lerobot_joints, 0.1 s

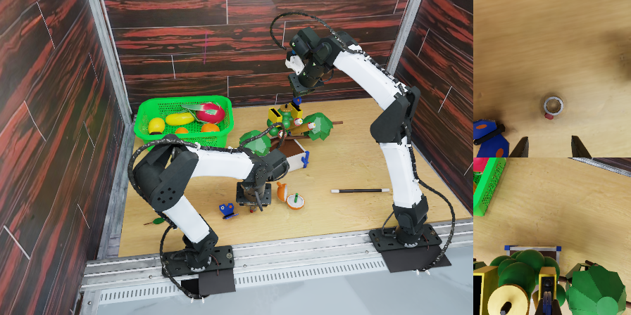R joints 35 122 142 -81 8 16, 413 -50 271, 47 15 -87, 29 -96 -1, 5. L joints -61 72 39 -44 -15 -49, 150 129 56, 33 -6 -94, -18 -98 0, 39. Camera -462 256 835, 72 -9 -68, -12 -99 0
{"right_j1.pos": 34.9, "right_j2.pos": 121.8, "right_j3.pos": 142.1, "right_j4.pos": -81.4, "right_j5.pos": 8.4, "right_j6.pos": 16.1, "right_grip.pos": 5, "left_j1.pos": -61.2, "left_j2.pos": 72.1, "left_j3.pos": 39.0, "left_j4.pos": -44.2, "left_j5.pos": -15.1, "left_j6.pos": -48.7, "left_grip.pos": 42}

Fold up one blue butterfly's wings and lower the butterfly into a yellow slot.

{"right_j1.pos": 35.0, "right_j2.pos": 120.5, "right_j3.pos": 141.2, "right_j4.pos": -80.8, "right_j5.pos": 8.6, "right_j6.pos": 16.2, "right_grip.pos": 0, "left_j1.pos": -61.2, "left_j2.pos": 72.2, "left_j3.pos": 39.4, "left_j4.pos": -44.2, "left_j5.pos": -15.2, "left_j6.pos": -48.7, "left_grip.pos": 42}
